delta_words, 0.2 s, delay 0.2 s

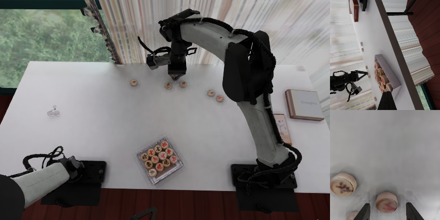R 34 594 431, -6 100 -1, -3 1 100, 43. L -41 550 -65, 60 46 65, -32 89 -33, 0. Camera 614, -1 91 41, 100 1 0

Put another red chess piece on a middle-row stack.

R left 2 down 2 near 1 tipright 1 open 1 L right 0 tipaway 0
